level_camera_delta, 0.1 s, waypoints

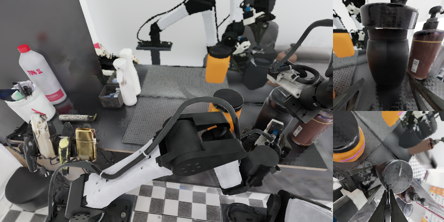R 325 347 345, 11 78 62, 77 -46 45, 5. L 316 482 355, 56 -1 83, 83 2 -55, 91. Camera 539, -3 72 69, 100 4 0

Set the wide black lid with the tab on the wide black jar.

R503501510499500500495 L500499500500501500501
